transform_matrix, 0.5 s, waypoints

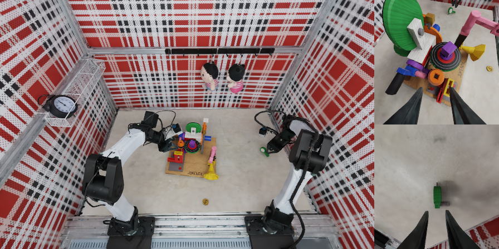R 367 -424 51, -1 19 -98, 63 -76 -15, 33. L 344 116 168, 18 -69 -70, -97 -26 0, 52. Camera -126 56 880, 64 0 -77, -1 -100 0
right matrix: 0.773 0.634 -0.012 0.367 0.625 -0.758 0.188 -0.424 0.110 -0.153 -0.982 0.051; gripper: 0.033
left matrix: 0.185 -0.965 0.183 0.344 -0.680 -0.260 -0.686 0.116 0.710 0.003 -0.705 0.168; gripper: 0.052

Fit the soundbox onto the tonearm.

right matrix: 0.768 0.641 -0.003 0.370 0.630 -0.754 0.186 -0.416 0.117 -0.145 -0.983 0.026; gripper: 0.034
left matrix: 0.187 -0.964 0.189 0.343 -0.680 -0.266 -0.683 0.116 0.709 -0.001 -0.706 0.168
